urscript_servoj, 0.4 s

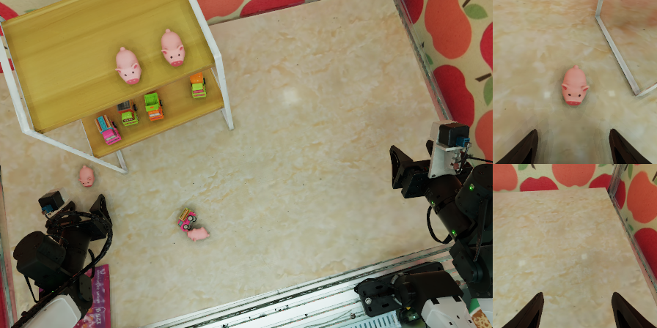R joints -9 46 33 -23 0 -1, 280 -346 182, 81 -13 -57, -15 -99 1, 70. L joints 13 100 27 36 16 7, 381 345 28, 81 -9 -58, -7 -100 5, 71. Camera 235 -2 769, 18 -5 -98, -27 -96 0
servoj([-0.1623, 0.7998, 0.5799, -0.3934, -0.0004, -0.0164]) # right
rq_move(66) # right
servoj([0.2195, 1.7506, 0.4726, 0.6250, 0.2716, 0.1302]) # left
rq_move(64) # left

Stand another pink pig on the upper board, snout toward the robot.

rq_move(67) # right
servoj([0.2224, 1.7465, 0.4730, 0.7137, 0.2898, 0.1699]) # left
rq_move(62) # left
